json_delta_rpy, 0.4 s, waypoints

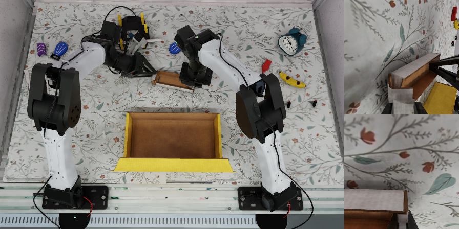R 381 -71 21, -6 1 -100, -22 -98 0, 8. L 423 80 42, -1 -80 -60, -15 -59 79, 21. Camera -6 11 867, 31 -1 -95, 1 -100 1

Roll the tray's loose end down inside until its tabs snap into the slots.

{"right": {"rotation": {"roll": 0.0, "pitch": 0.0, "yaw": 0.4}, "grip": 0.01}, "left": {"position": {"x": -5.9, "y": -12.0, "z": -12.0}, "rotation": {"roll": 5.7, "pitch": -2.0, "yaw": 1.8}, "grip": 0.28}}
